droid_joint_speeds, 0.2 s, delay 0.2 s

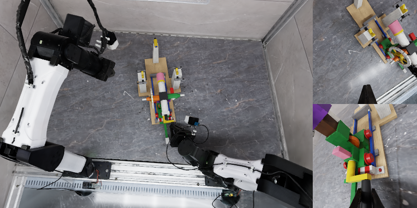R joints 67 81 11 36 31 58, 199 -58 52, 75 46 -48, 14 -82 -56, 15. L joints -12 94 108 -85 16 8, 327 189 282, 26 -34 -90, -42 -88 22, 0. Camera 23 20 829, 34 1 -94, 6 -100 1

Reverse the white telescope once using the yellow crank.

[0.00, 0.00, 0.00, 0.00, -0.01, 0.00, 0.87, -0.33, 0.34, 0.47, -0.16, -0.16, 0.15, 1.00]
